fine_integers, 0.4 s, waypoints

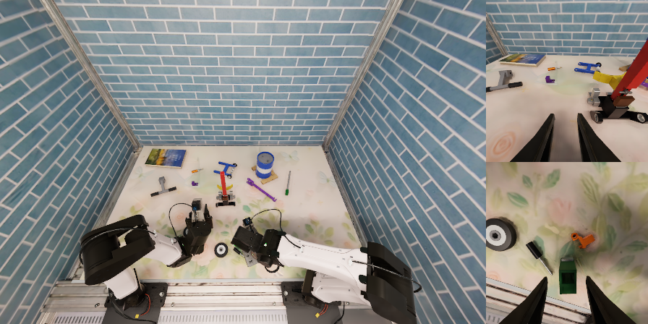R 130 -112 54, 24 9 -97, 38 -92 1, 55. L 303 110 68, 97 6 -24, 6 -100 0, 32. Camera -53 -58 801, 64 -1 -77, -1 -100 1
12964,-11155,5394,-30168,-5976,-4003,5491,30302,10976,6783,-24489,-733,-19072,3245

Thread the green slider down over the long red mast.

13152,-11149,3819,-30052,-5920,-3965,5396,30305,10971,6788,-24432,-868,-19168,3224
